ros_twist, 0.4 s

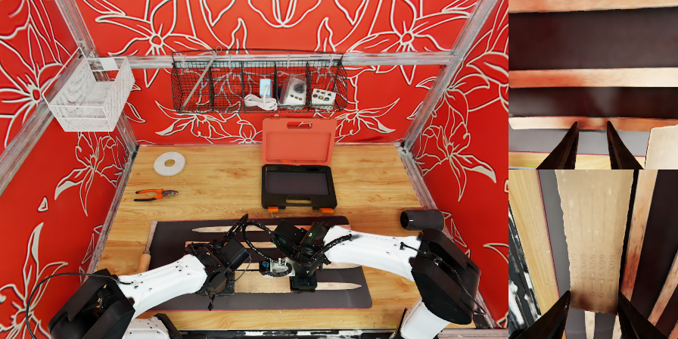R 165 -45 47, -1 10 -99, 100 -1 -2, 58. L 156 181 20, 18 4 -98, 0 -100 -4, 37. Camera -124 69 875, 65 0 -76, -1 -100 -1

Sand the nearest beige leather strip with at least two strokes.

right_twist: {linear: {x: 0.002, y: -0.012, z: -0.031}, angular: {x: -0.19, y: 0.06, z: 0.00}}
right_gripper: {position: 0.042}
left_twist: {linear: {x: 0.001, y: -0.001, z: 0.000}, angular: {x: 0.00, y: 0.00, z: 0.00}}
left_gripper: {position: 0.037}
